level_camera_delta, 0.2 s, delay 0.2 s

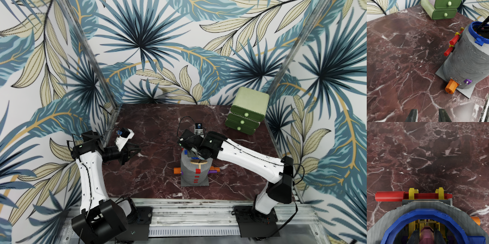R 78 665 353, -2 86 52, 100 1 2, 13. L -202 637 335, 73 50 46, 61 -19 -77, 20. Camera 890, 1 79 61, 100 -2 0

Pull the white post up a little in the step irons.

R499483500500500500497 L500500500500500500501
